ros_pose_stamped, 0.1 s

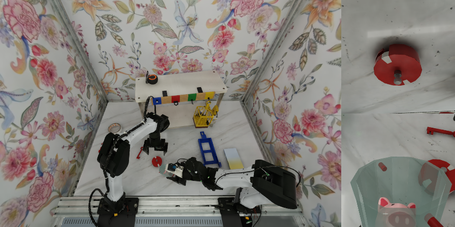R 143 43 76, 23 83 -51, 97 -21 9, 51. L 243 121 95, -27 1 -96, -8 -100 2, 89. Camera -110 31 878, 64 1 -77, 0 -100 -1
right_pose: {position: {x: 0.1426, y: 0.0434, z: 0.0765}, orientation: {x: -0.663, y: -0.564, z: -0.407, w: 0.278}}
right_gripper: {position: 0.0514}
left_pose: {position: {x: 0.2432, y: 0.1205, z: 0.0951}, orientation: {x: 0.990, y: -0.042, z: -0.135, w: 0.003}}
left_gripper: {position: 0.0891}

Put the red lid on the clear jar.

right_pose: {position: {x: 0.1423, y: 0.0443, z: 0.0775}, orientation: {x: -0.661, y: -0.564, z: -0.409, w: 0.279}}
right_gripper: {position: 0.0112}
left_pose: {position: {x: 0.2455, y: 0.1194, z: 0.0846}, orientation: {x: 0.989, y: -0.053, z: -0.136, w: -0.009}}
left_gripper: {position: 0.0897}
